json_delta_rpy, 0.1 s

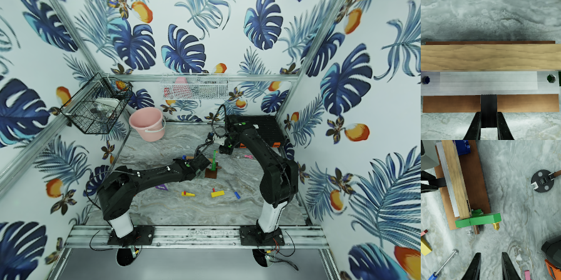R 389 -128 165, 18 33 -93, 94 -34 7, 25. L 312 11 66, 50 -6 -87, -11 -99 1, 18. Camera -56 -61 808, 63 0 -78, 0 -100 0

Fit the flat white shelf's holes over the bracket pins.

{"left": {"position": {"x": -0.1, "y": 0.5, "z": -2.5}, "rotation": {"roll": 0.1, "pitch": 0.3, "yaw": -0.2}, "grip": 0.00}}
